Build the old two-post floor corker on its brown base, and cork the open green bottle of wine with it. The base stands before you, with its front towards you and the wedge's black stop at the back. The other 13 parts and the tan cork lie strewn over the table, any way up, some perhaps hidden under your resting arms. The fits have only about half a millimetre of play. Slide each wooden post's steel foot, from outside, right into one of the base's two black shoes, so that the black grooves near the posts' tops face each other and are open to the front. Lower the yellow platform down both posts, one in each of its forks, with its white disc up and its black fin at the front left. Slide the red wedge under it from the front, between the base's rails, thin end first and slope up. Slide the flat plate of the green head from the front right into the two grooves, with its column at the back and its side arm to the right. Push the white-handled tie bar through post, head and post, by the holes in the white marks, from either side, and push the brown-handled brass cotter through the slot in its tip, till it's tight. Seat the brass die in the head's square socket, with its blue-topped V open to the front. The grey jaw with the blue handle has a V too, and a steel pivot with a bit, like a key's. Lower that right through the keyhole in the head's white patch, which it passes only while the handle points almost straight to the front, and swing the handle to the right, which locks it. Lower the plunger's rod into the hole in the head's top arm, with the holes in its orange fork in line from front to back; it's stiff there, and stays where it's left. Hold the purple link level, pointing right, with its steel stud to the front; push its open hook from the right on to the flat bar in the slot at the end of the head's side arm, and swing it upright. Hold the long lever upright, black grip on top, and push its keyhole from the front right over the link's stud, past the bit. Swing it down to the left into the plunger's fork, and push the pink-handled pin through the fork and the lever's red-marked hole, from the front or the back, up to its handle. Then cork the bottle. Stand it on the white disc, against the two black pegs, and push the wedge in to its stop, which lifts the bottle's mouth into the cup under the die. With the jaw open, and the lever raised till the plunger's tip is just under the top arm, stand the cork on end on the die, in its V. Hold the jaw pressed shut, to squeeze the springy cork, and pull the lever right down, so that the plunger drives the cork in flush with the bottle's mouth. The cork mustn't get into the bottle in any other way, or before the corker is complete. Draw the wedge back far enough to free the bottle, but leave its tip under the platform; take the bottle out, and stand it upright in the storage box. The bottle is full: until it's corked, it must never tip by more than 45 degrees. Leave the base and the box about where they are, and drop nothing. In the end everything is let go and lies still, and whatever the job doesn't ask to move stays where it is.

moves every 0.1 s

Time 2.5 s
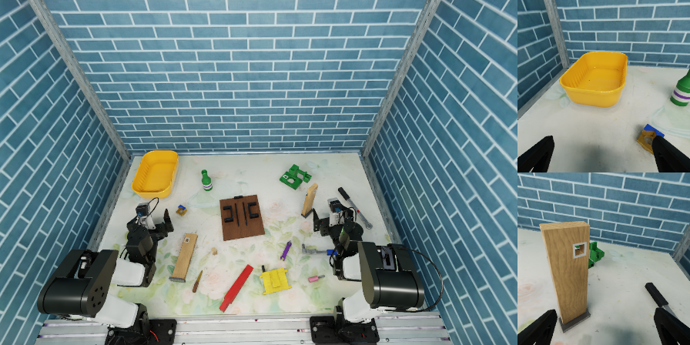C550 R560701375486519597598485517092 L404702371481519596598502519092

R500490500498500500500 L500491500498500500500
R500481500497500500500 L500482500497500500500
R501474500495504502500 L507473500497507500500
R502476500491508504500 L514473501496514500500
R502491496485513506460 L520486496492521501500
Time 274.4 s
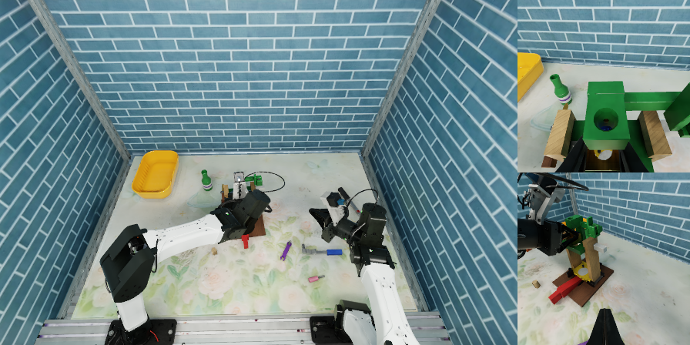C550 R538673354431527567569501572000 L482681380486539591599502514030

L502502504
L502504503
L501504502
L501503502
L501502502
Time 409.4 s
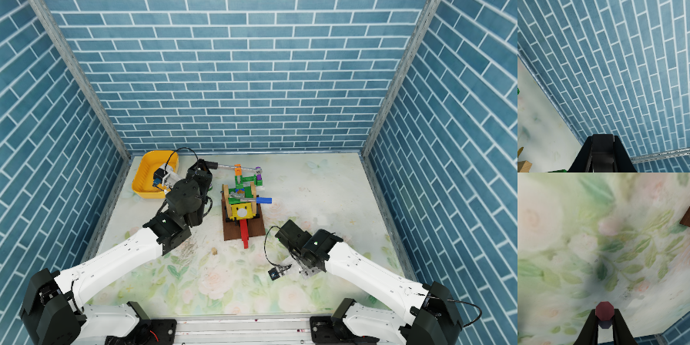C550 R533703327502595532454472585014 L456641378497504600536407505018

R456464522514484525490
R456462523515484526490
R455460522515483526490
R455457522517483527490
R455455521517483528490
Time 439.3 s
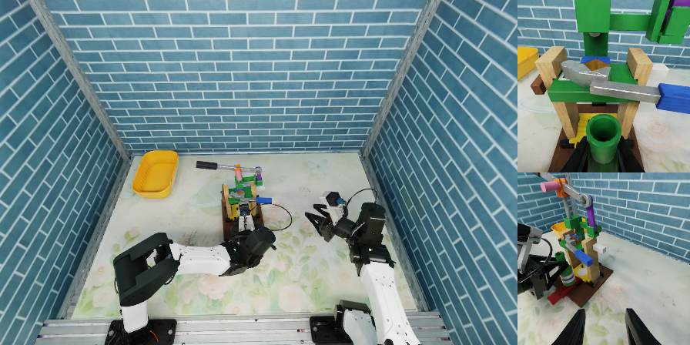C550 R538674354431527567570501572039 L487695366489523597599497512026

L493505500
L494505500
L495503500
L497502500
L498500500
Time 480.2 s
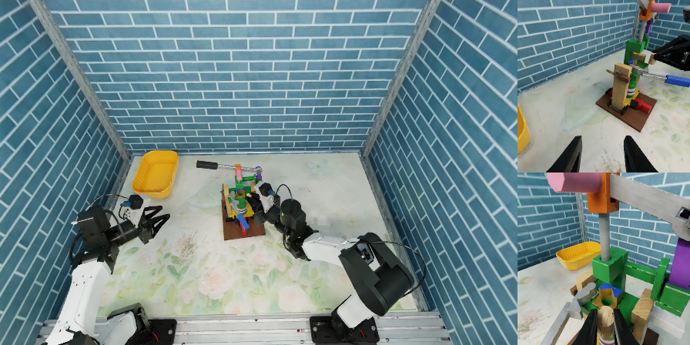C550 R489679372428509569569501572016 L427673354568526569572499430040

R495499504
R496500503
R497501501
R498501500
hold
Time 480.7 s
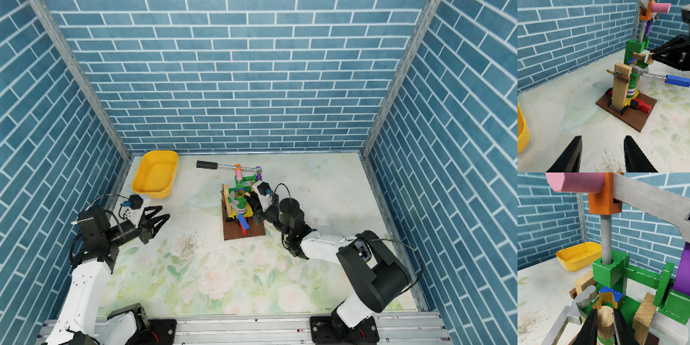C550 R488679373428509569569500572016 L427673354568526569572499430040

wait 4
R498503502499501498500
R496506505499501497500
R493507507499501497500
R494509507498501496500
R497509506498501497500
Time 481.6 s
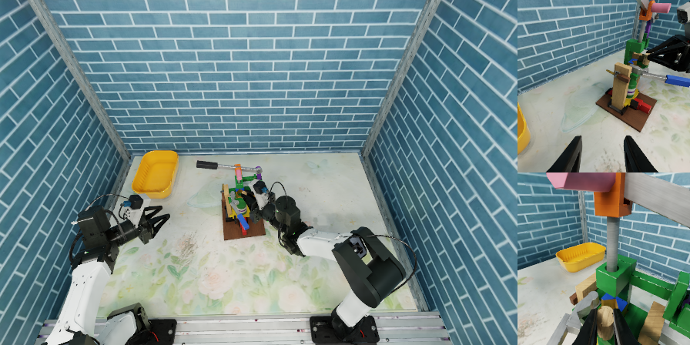C550 R485679374427509568568498573016 L427673354568526569572499430040

R498507505498502497500
R498507505498502498500
R498508506498502498500
R498508506498501498500
R499507505498501498500
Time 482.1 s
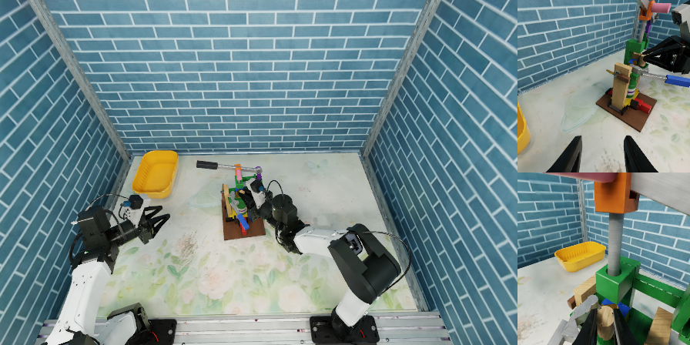C550 R483680376427510568568497573016 L427673354568526569572499430040

R501505503
R502505502
R502506501498501499500
R502506501498501499500
R502506501498501499500
R502505501
R502505501
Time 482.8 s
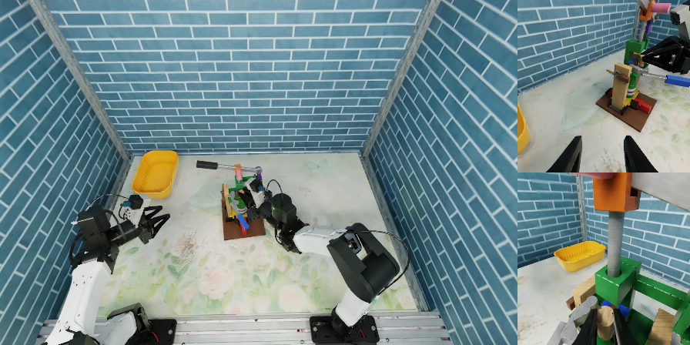C550 R483680376427510568568497573016 L427673354568526569572499430040

R502504501
R502503501
R502502501
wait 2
R500501501
R501501503
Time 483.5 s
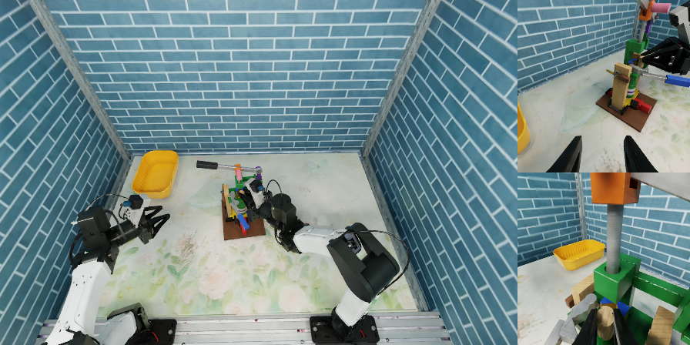C550 R483681377428512568568497573016 L427673354568526569572499430040

R501501504
R500500505
R500497505
R499497505
R498497505
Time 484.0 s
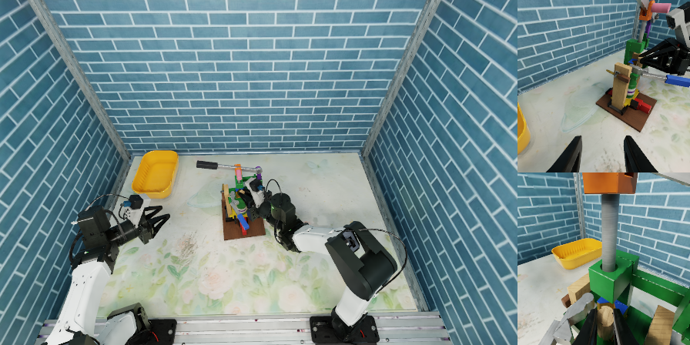C550 R483682378428512568569497573016 L427673354568526569572499430040

R497497505
R497497505
R497497504
R498498504
R498500503
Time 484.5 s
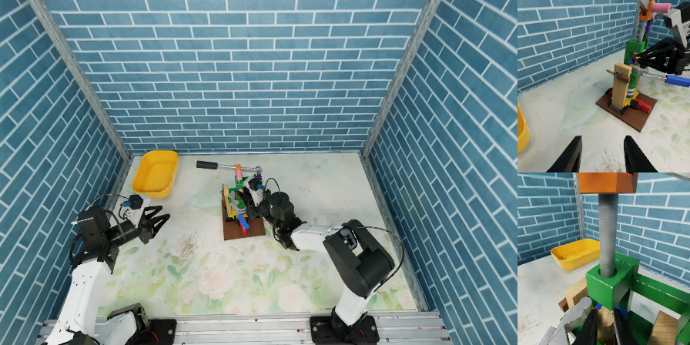C550 R482682379428512568569497573016 L427673354568526569572499430040

R499500502
hold
hold
hold
hold
R500500501500500500514
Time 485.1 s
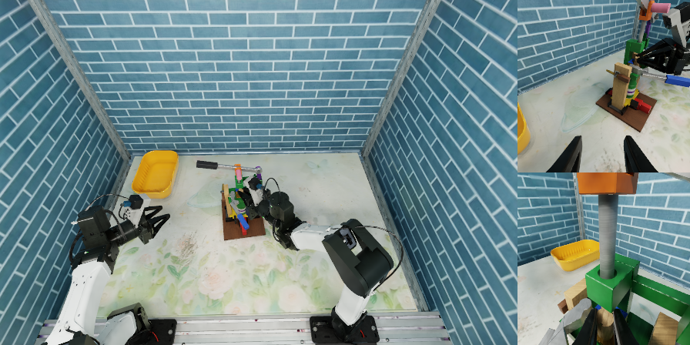C550 R482682379428511568569497573019 L427673354568526569572499430040

R500500501500500500511
R500500501500500499505
hold
hold
hold
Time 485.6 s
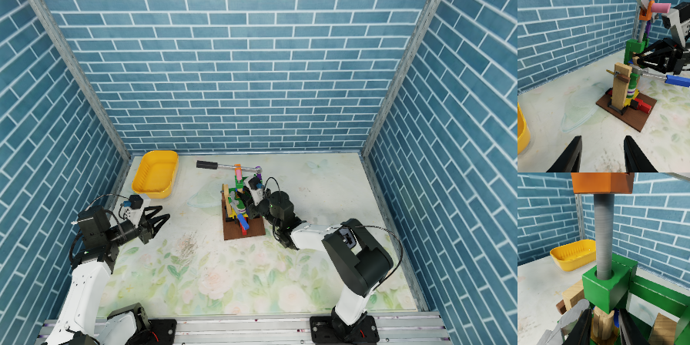C550 R482682380428512569569497573027 L427673354568526569572499430040

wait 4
R503500497
R506499494
R508499491
R511499488
R515498485
R517496484
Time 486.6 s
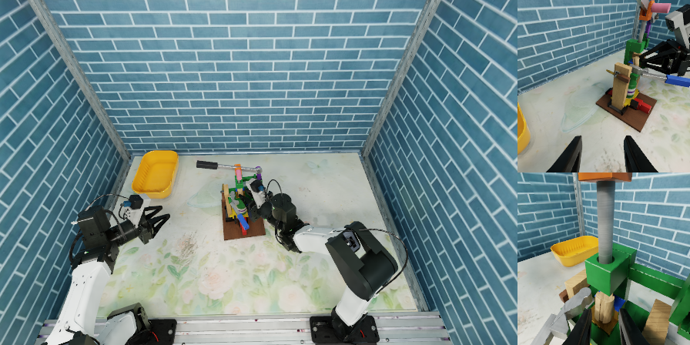C550 R485684377429514569569497572027 L427673354568526569572499430040

R519488481
R520482479501499502500
R521478475500505503495
R522478473499510504495
R514486470497516506495
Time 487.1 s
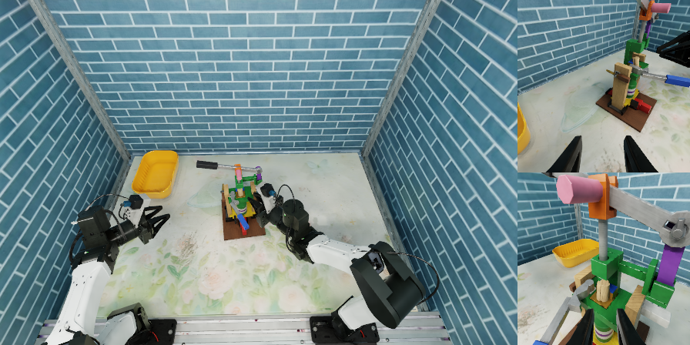C550 R492676369431512572572498569022 L427673354568526569572499430040

R505494469495520507495
R499502471494522508495
R501505476495524508495
R503506480496523508495
R503506481497522508495
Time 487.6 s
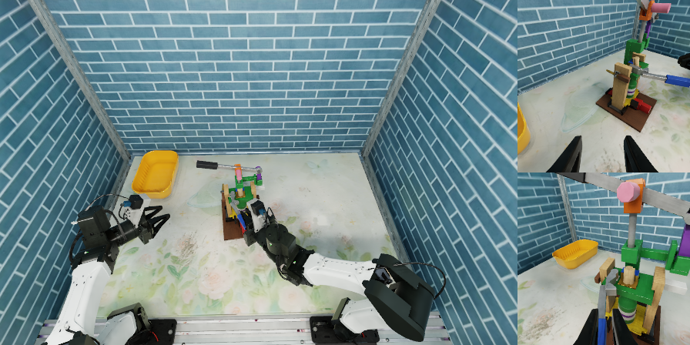C550 R485677355444513582583505556014 L427673354568526569572499430040

R503507484497520508495
R502508486498518508495
R503506488498517508495
R503502489499516509495
R503499490500515510500
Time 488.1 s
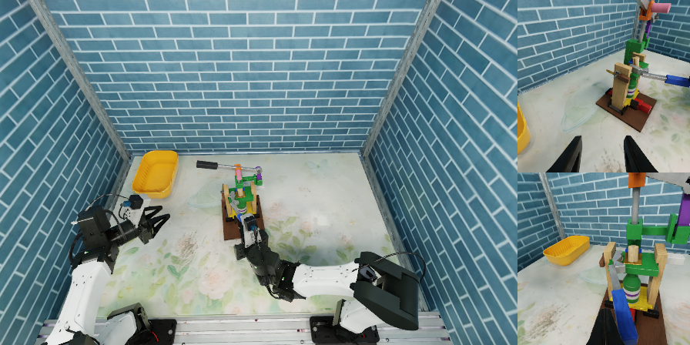C550 R482683347456515589590508543000 L427673354568526569572499430040

R501496491501514510500
R501495492501515511500
R501496492501515512500
R500499491501515512500
R499502490501515512500
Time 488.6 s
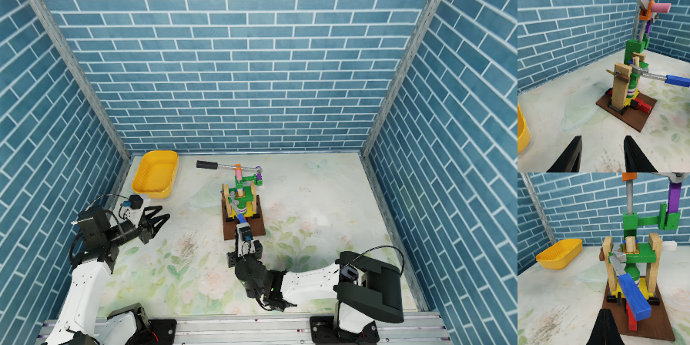C550 R480685342467513594594512531000 L427673354568526569572499430040

R496504495501513510500
R494504500501511510500
R499501509501509509500
R503498512501506507500
R506495513502505506500
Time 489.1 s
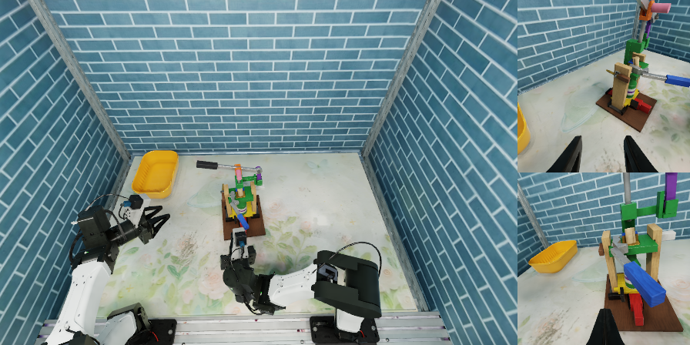C550 R477689343475512596596516523000 L427673354568526569572499430040

R506495512502504506500
R504496511501502505500
R503497510501501504500
R502497510501501503500
R502497509501500503500
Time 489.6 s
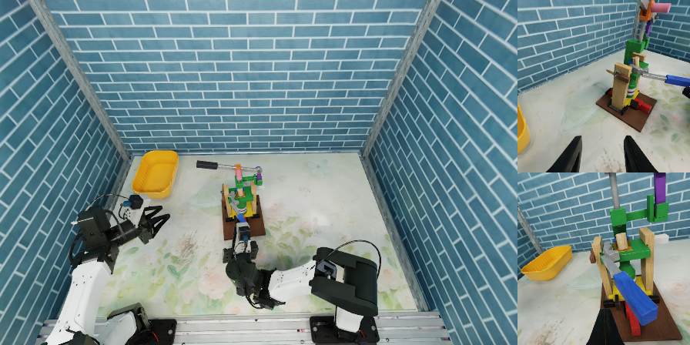C550 R479688347478511597596518520000 L427673354568526569572499430040

R500498507
R500497505
R499497503
R499498501
R499498501
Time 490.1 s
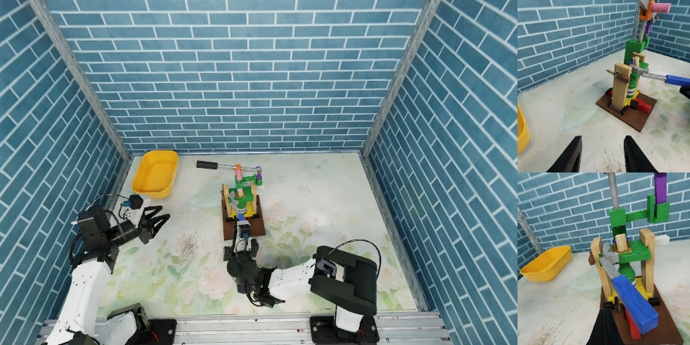C550 R479688348477510597596518520000 L427673354568526569572499430040

R499498501
R499498501
hold
hold
hold
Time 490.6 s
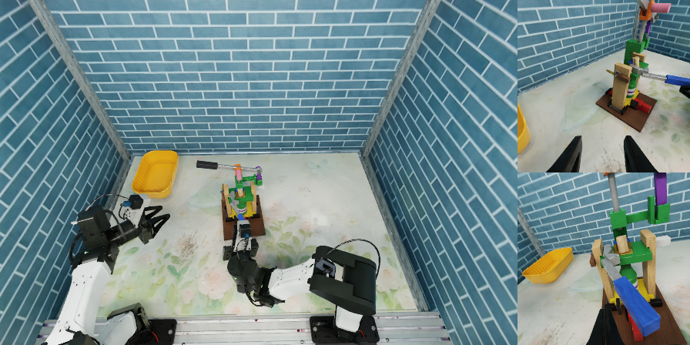C550 R479688349477509597596520521000 L427673354568526569572499430040

R507499504
R514500507500499500500
R521500509
R525499507
R524494506
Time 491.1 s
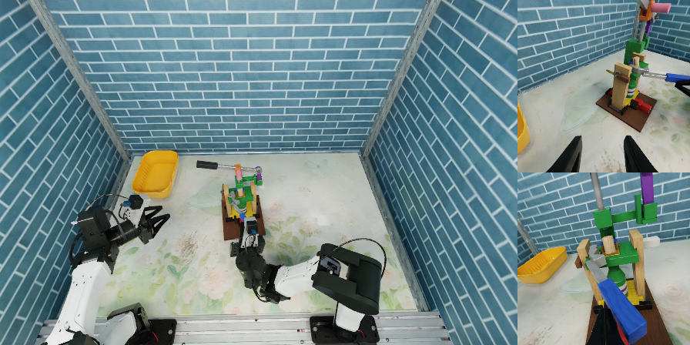C550 R485689352478510597596519520000 L427673354568526569572499430040

R523493507501497502500
R522494509501497501500
R521495510501497501500
R519495511501497501500
R518495512501497501500
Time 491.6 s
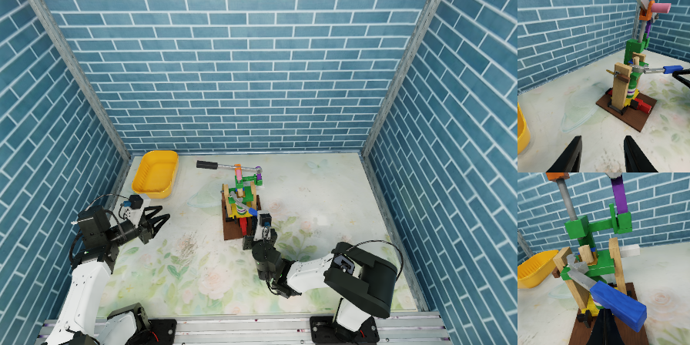C550 R494689358477510597596519520000 L427673354568526569572499430040

R518495514
R517495514
R514495514
R512495513501498501500
R510495513
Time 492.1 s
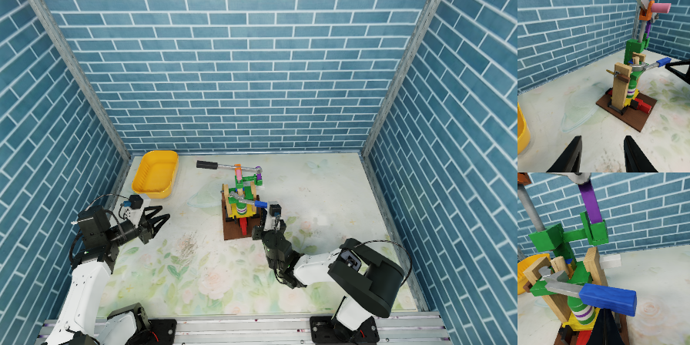C550 R501689366478511597596519519000 L427673354568526569572499430040

R509495513
R507495511
R503495510
R501495509
R500495509
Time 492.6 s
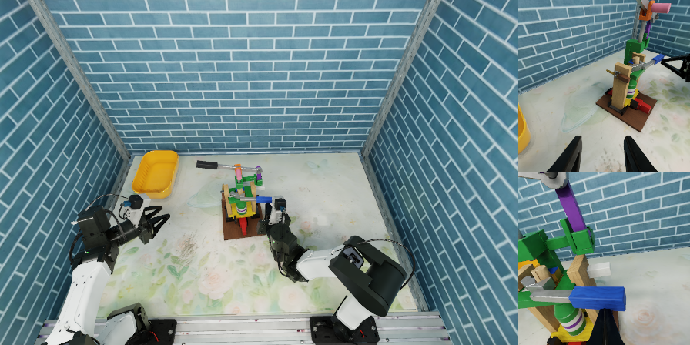C550 R505688371478511597596520520000 L427673354568526569572499430040

R500496509
R499496508
R499496508
R499496507
R499496507
